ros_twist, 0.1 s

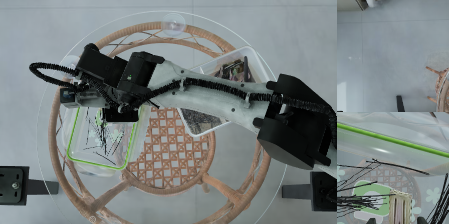R 171 124 20, -2 34 -94, 100 9 1, 38. L 274 444 314, 46 -1 -89, 0 -100 1, 94. Camera -8 -6 854, 20 1 -98, 2 -100 -1

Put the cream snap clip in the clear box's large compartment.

right_twist: {linear: {x: 0.000, y: 0.000, z: 0.000}, angular: {x: 0.00, y: 0.00, z: 0.00}}
right_gripper: {position: 0.037}
left_twist: {linear: {x: 0.000, y: 0.000, z: 0.000}, angular: {x: 0.00, y: 0.00, z: 0.00}}
left_gripper: {position: 0.094}
